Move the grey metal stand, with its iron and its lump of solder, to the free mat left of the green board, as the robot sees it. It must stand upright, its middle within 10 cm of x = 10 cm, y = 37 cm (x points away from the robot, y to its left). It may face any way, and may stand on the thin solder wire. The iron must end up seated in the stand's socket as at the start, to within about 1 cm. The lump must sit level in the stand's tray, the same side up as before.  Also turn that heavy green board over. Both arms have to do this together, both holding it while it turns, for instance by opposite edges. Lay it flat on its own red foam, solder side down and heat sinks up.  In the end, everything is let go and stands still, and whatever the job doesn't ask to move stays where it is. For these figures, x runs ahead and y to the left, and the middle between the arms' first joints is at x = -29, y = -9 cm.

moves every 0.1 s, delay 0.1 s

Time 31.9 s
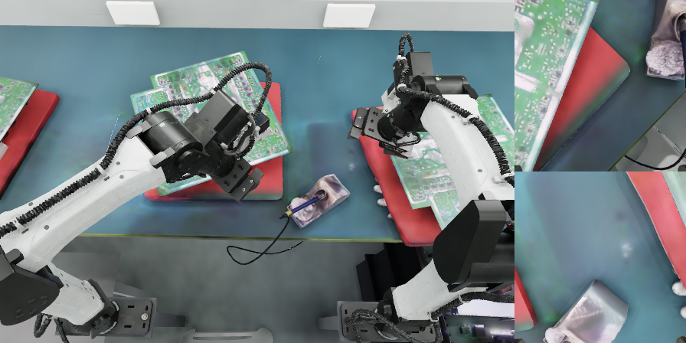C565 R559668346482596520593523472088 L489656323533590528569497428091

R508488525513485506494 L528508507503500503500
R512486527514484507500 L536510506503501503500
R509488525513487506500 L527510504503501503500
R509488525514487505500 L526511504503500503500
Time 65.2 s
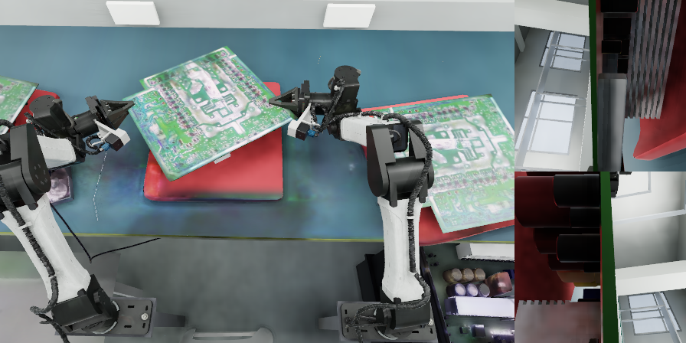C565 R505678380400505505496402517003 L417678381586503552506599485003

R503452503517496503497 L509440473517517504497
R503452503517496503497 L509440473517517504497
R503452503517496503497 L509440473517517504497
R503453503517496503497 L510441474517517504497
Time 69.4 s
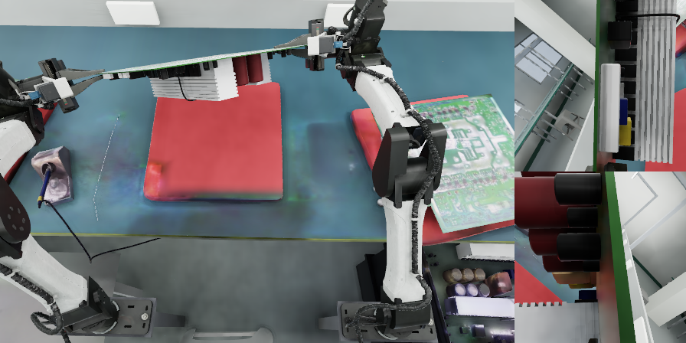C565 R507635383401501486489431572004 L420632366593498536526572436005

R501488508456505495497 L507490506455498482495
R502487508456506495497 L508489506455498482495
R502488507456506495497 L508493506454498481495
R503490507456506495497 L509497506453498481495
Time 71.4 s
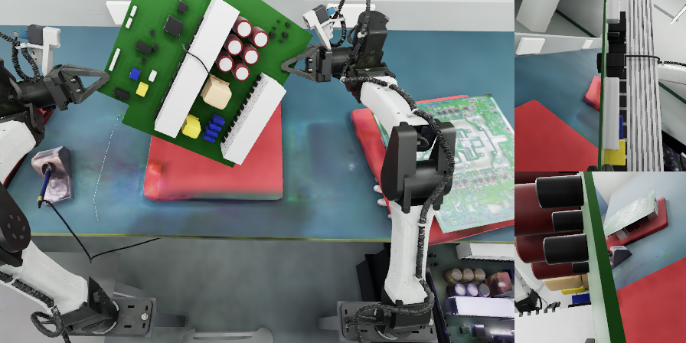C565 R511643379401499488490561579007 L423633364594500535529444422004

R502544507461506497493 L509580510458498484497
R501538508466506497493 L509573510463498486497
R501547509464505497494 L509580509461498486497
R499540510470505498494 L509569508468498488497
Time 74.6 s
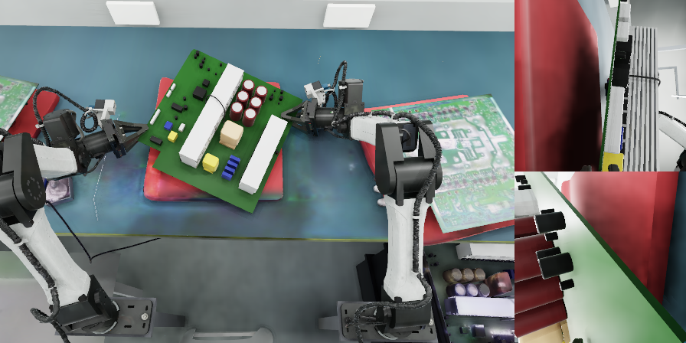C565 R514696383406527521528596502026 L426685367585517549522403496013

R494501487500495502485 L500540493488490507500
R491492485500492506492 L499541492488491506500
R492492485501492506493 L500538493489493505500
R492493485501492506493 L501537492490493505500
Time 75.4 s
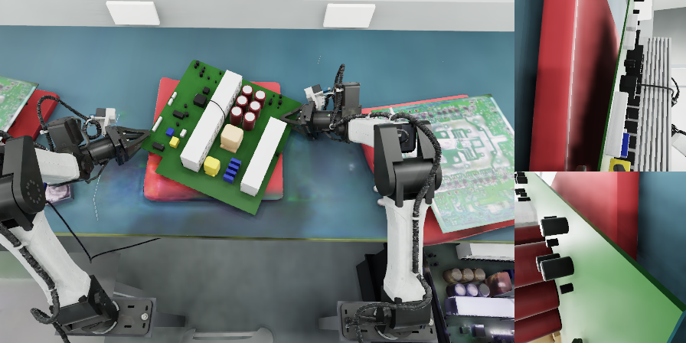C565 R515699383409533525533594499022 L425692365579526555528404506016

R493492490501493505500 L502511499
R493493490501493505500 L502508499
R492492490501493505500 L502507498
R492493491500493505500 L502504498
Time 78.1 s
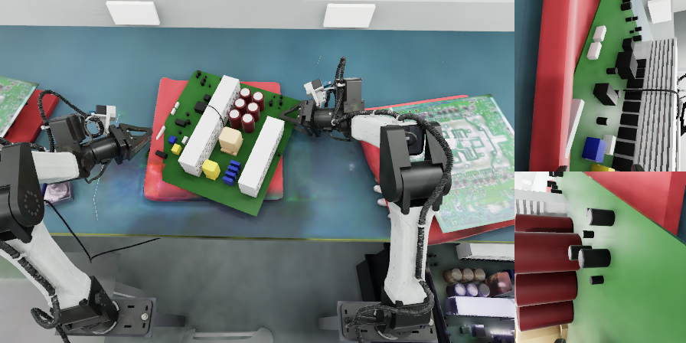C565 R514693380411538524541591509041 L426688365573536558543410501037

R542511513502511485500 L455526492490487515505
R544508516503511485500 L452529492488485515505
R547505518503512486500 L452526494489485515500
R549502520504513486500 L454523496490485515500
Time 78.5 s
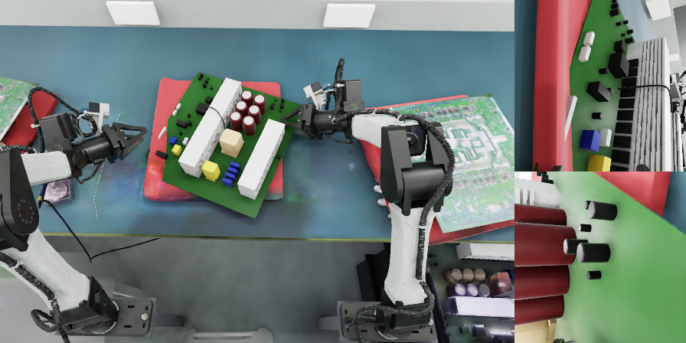C565 R516696378413543523547588511042 L423687363572538559547412499043

R549500522504513487500 L456521497490485515500
R545497522504512489500 L458522497489485514500
R542496521504511490500 L458522497489485514500
R543494521504512490500 L457523497489485515500
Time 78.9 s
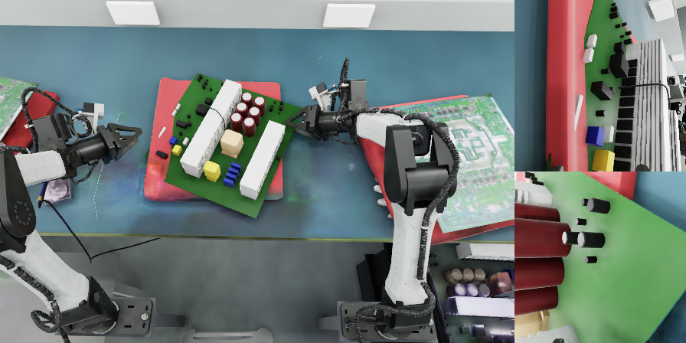C565 R520698378416548525552585511042 L420687363570539560550413498043

R500500500500500500500 L500500500500500500500
R500500500 L500500500
R502501501 L496502501
R502501501 L483511502495492505500
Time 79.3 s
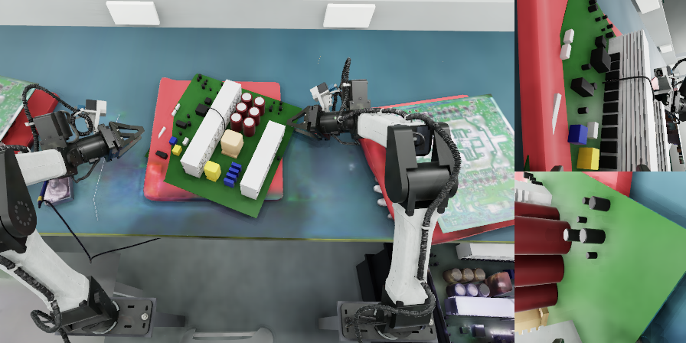C565 R520698378416548525552584512042 L424683362576533556545412489043

R502501501 L476516504493489507500
R502501501 L474518504492487507500
R502500502 L474519504492487508500
R502501501 L474520505492487508500
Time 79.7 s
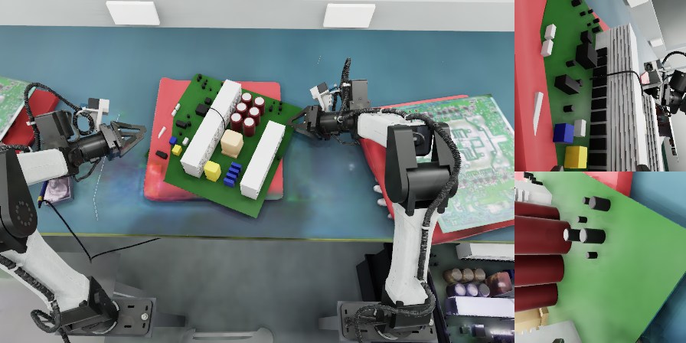C565 R520698378416548525552584512042 L425682361579530554543411487043

R502501501 L476519504492488508500
R502501501 L477519504492488508500
R502501501 L482518504493490507500
R502500501 L488515504494492507500
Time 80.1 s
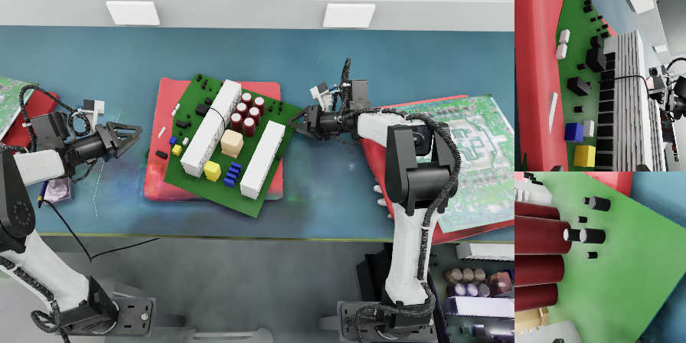C565 R520698378416548525552584512042 L422683362576532557545411491043

R502500501 L492512503496494506500
R502500501 L493509503497495505500
R502500501 L495506503499497504500
L497503502500498502500
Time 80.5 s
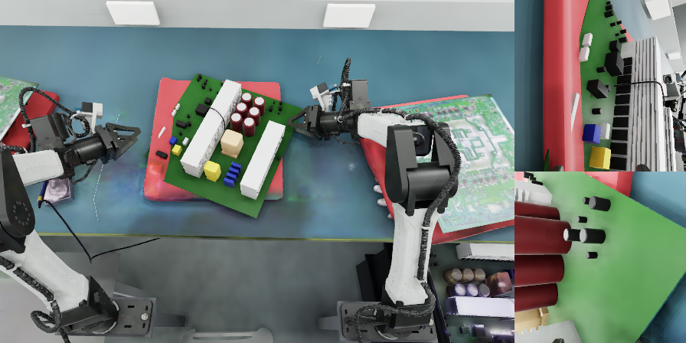C565 R520698378416548525552584512042 L420686362571538559549413497043

R502500501
hold
hold
hold
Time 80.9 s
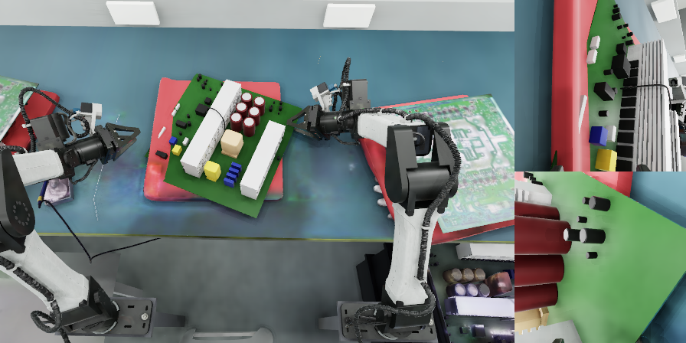C565 R520698378416548525552584512042 L419687363570540560550414499043

hold
hold
R503501500501502499500 L499496500501500501500
R506501499501503499500 L498492500500499502500
R510501497502504498500 L493482499499496505510
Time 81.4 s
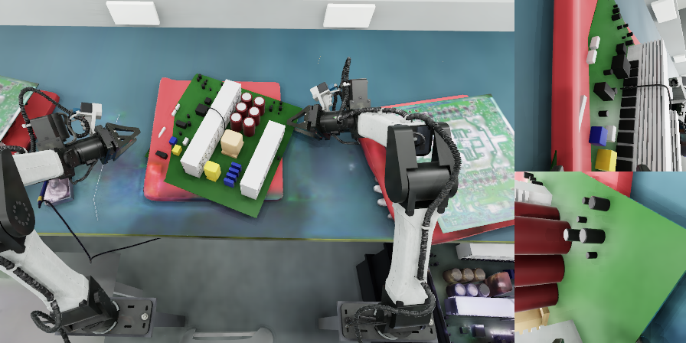C565 R520697378416548525552585511042 L419687363570540560550414499043

R514502495503505496500 L488473498498494507510
R515502493503506495500 L484466498497492509514
R516500492503507494500 L483467499496491510509
R519515492499509491500 L485473498495491509505
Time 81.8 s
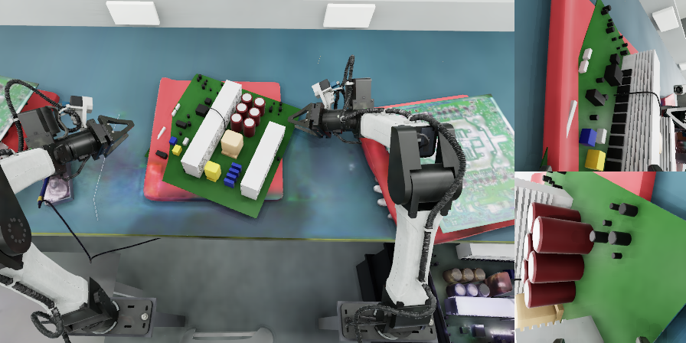C565 R520688379413541528547586521042 L416678363563543564556417500058

R522559484485512487500 L489486497494494506500
R524595481474514485500 L493496497494496504507
R525605480470515484500 L495502498495498502507
R525601482471515484500 L497501498497499501500
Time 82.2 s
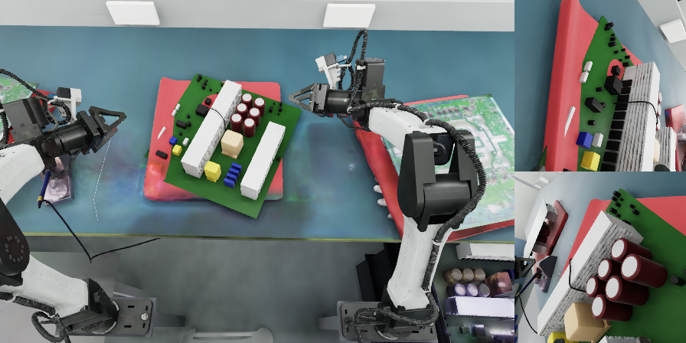C565 R519672380410531531541582539042 L413673362557548566560420506065

R525600483471516484500 L497499500
R525601483471516483500 L498498501
R524596486473515484500 L498498501
R523585490476515484500 L499498501
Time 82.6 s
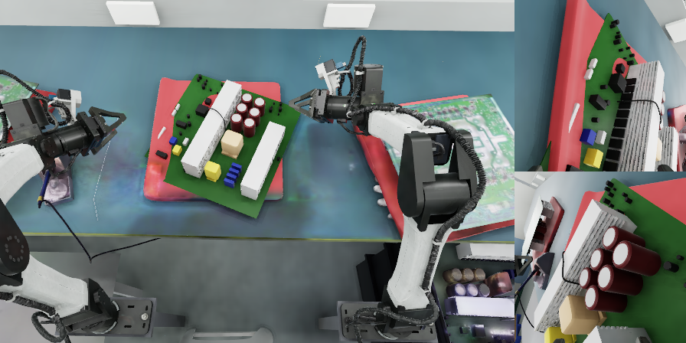C565 R519675378410532530542584535042 L413673362557550566560421508067

R520570492480513485500
R518549495486512486500 L497494500500498502500
R516529500492511488500 L495489500499497503500
R515517503497509489500 L494485500500497504500
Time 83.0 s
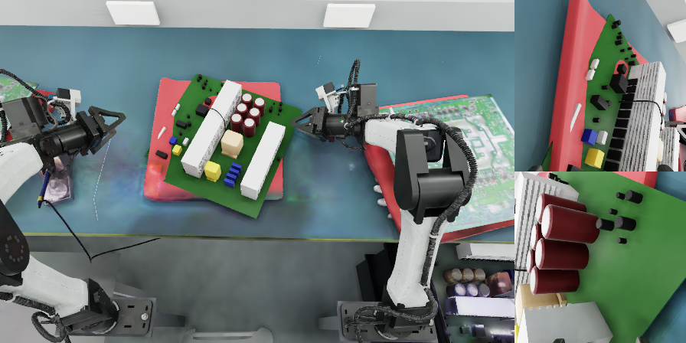C565 R523693374415544529550585516042 L412673362555551566561422509067

R515512504499508490500 L494485500500497504500
R514508505500508491500 L495488499499497503500
R512506505501507491500 L496493498498497502500
R513503505502507491500 L496494498499497502500
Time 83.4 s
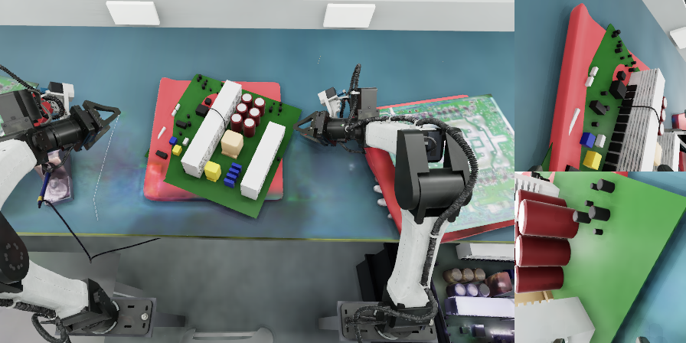C565 R524696373417547529552584512042 L410668362552553567564424511067

R513500506503507491500 L496493498499497502500
R514498506504508491500 L496491499500498502500
R512495509505507492500 L497492500
R510491511506506492500 L499495500
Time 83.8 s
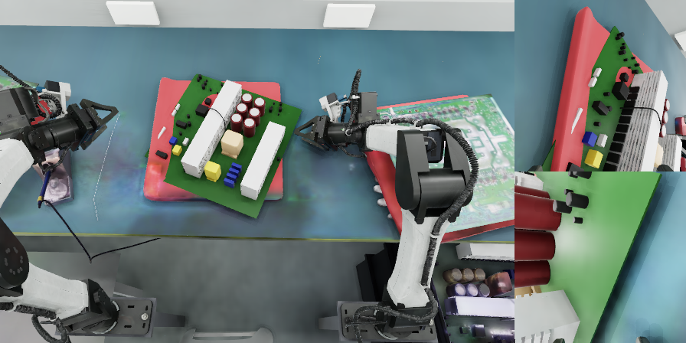C565 R526699371418549529554584509042 L410667362549555568565425513067

R509488514507506493500 L500498499
R509488514507506493500 L500498499
R509488514507506493500 L500497500
R508488513507505493500 L500497500
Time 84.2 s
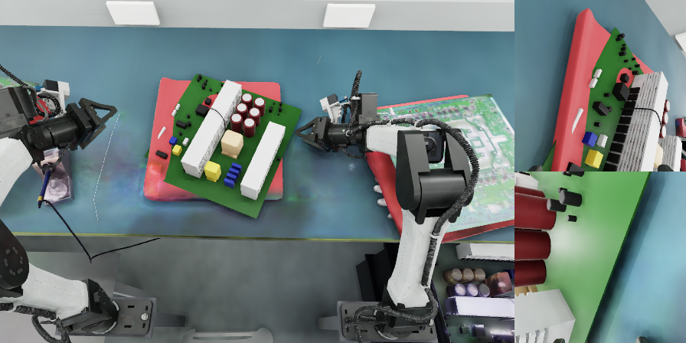C565 R526700371419551530555583508042 L409666362549555568566426513067

R507491510505504495500 L500498500
R505496507503503496500
R503501504501502498500
R501503501
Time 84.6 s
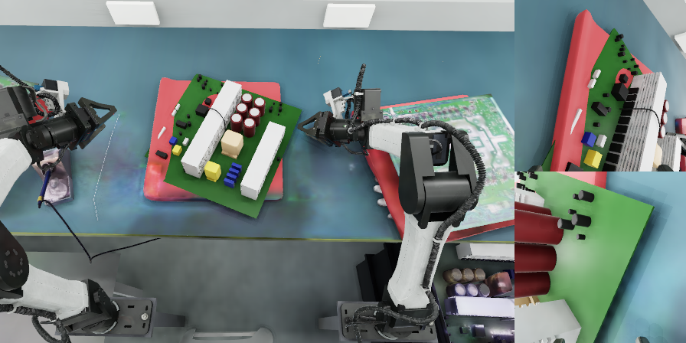C565 R528696374423552535559580510042 L409666362549555568566426513067

hold
hold
R499501499
R499501498
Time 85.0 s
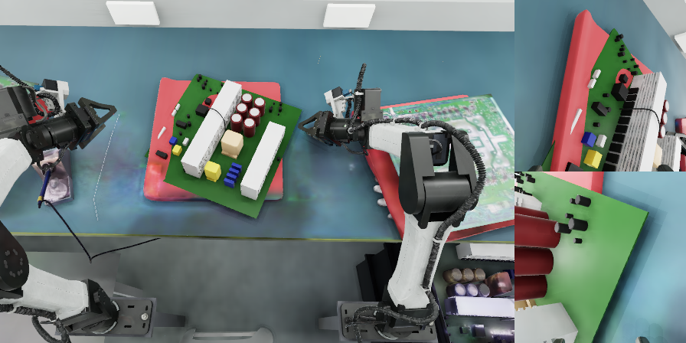C565 R528697374424553537560579510042 L409666362549555568566426513067

R499501498
R499501498
R499501499
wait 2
R499496500500500500505
R499491500501500500505
R499478502501500499509
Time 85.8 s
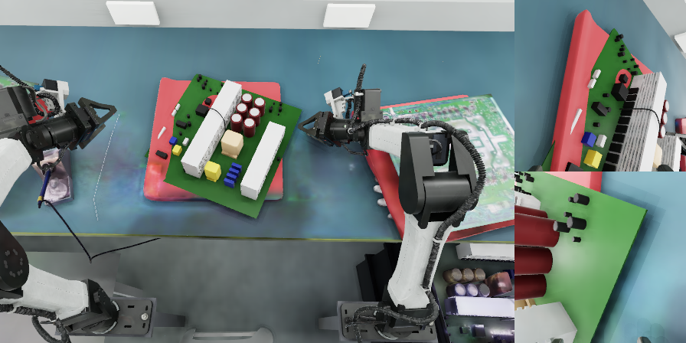C565 R528697374424553537560579510044 L409666362549555568566426513067

R500465503502501498507
R500449504503502497513
R500437507503503496509
R499438508503503495510
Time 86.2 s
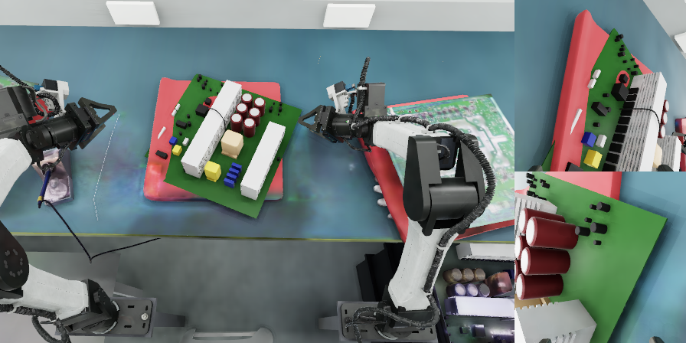C565 R529688375424553539561579511059 L409666362549555568566426513067

R499446506502504495506
R499465502499503496506
R498480498496502496500
R497490498496501497500
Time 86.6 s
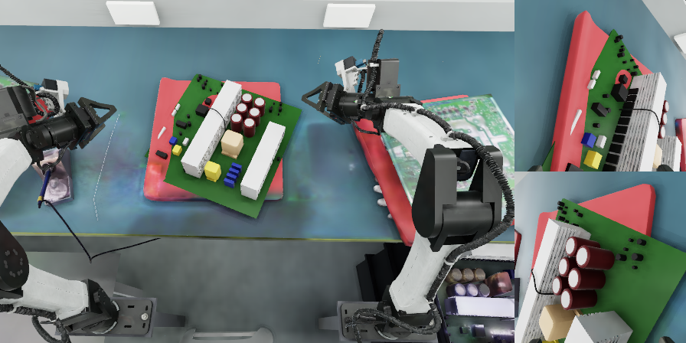C565 R530672378427552545563576514068 L409666362548555568566426513067

R496494497497501498500
R495493498
R494492499
R494492499
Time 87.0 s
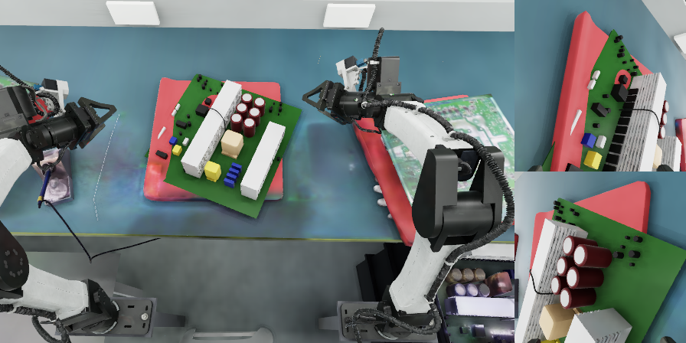C565 R531672378428554544564576511069 L409666362548554568566426513067

R494492499
R495491499
R498491501
R500494501
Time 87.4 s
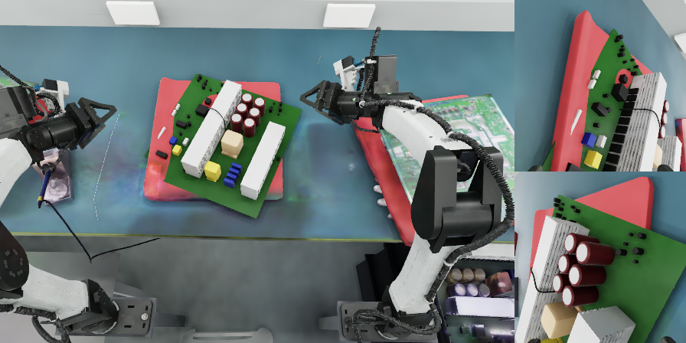C565 R529671377429555543565575511069 L409666362548555568566426513067

R501498501
hold
hold
hold
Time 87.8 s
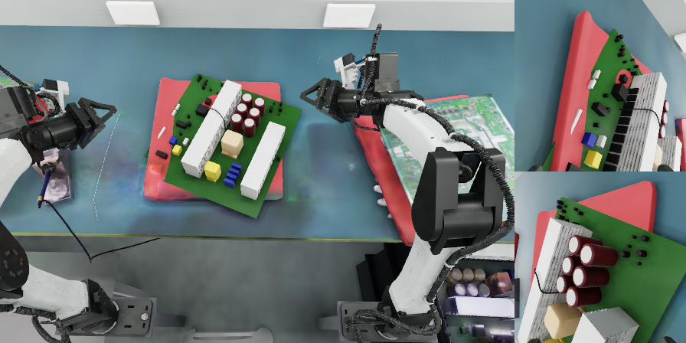C565 R529669377429555544565575511069 L409666362548555568566426513067

hold
hold
hold
hold
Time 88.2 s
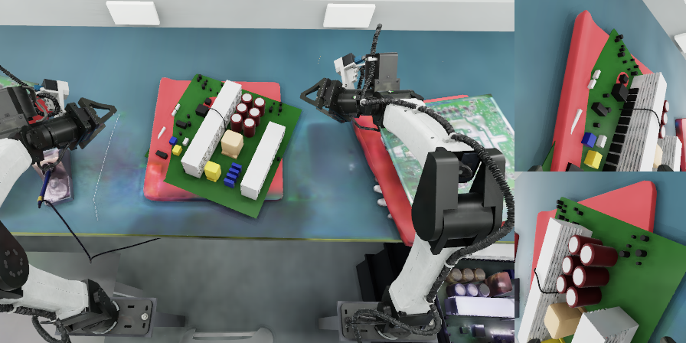C565 R529669377429555544565575511069 L409666362548555568566426513067

hold
hold
hold
hold
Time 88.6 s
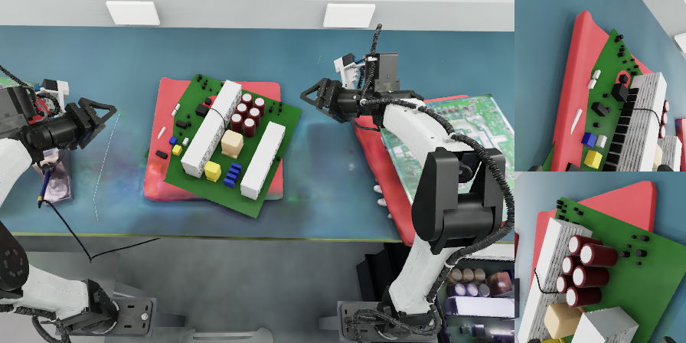C565 R529669377429555544565575511069 L409666362548555568566426513067

hold
hold
hold
hold
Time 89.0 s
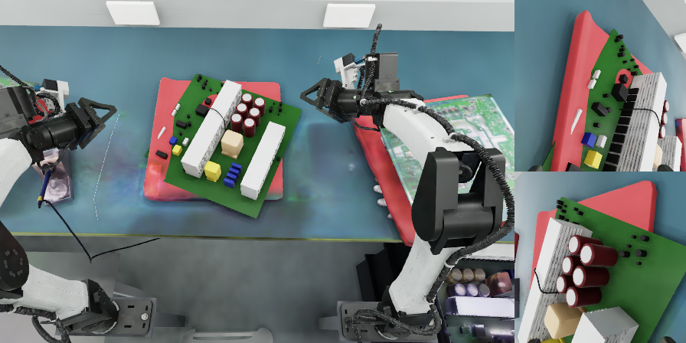C565 R529669377429555544565575511069 L409666362548555568566426513067

done
